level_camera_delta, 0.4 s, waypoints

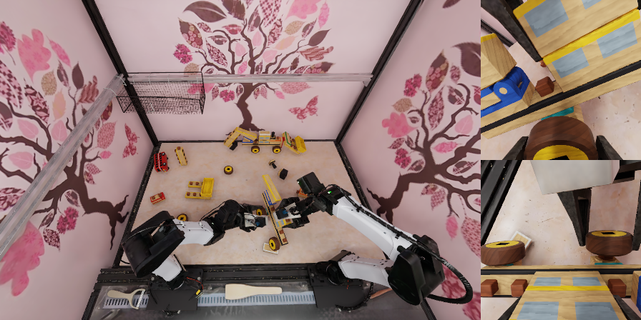R 166 744 311, -62 78 -2, -30 -21 93, 63. L 83 782 346, 84 39 39, 8 62 -78, 51. Camera 887, 0 77 63, 100 0 0

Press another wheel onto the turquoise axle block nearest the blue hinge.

R485486493501492511486 L501500498500501499487
